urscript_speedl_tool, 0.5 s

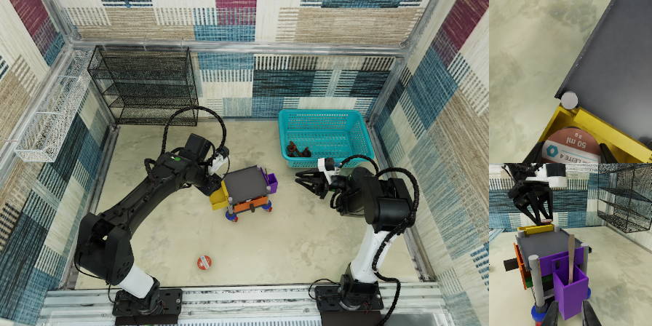R 193 817 513, -99 -2 17, 17 1 99, 20. L -89 810 488, 32 88 34, 74 -2 -67, 42. Camera 982, 1 82 57, 100 -1 0

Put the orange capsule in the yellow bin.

speedl(in_tool([0.000, 0.000, 0.000, 0.00, 0.00, 0.00]), a=5) # right
rq_move(200) # right
speedl(in_tool([0.007, -0.002, -0.020, 0.00, 0.00, 0.00]), a=5) # left
rq_move(96) # left
